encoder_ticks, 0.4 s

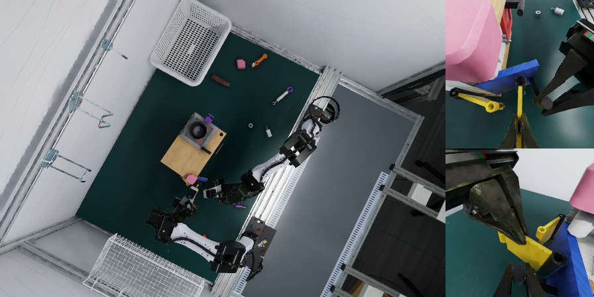R joints 68 123 78 21 32 13, 297 198 119, 78 52 -34, 55 -84 0, 15. L joints 7 108 84 -74 46 101, 333 223 135, -1 -73 -68, -100 5 -4, 5. Camera 286 43 1378, 2 -4 -100, -89 -46 0
2824,3450,2933,2283,2416,2200,15,2123,3280,3003,1207,2575,3196,5

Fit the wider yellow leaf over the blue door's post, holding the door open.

2824,3449,2933,2283,2416,2200,0,2127,3297,2980,1235,2584,3205,0
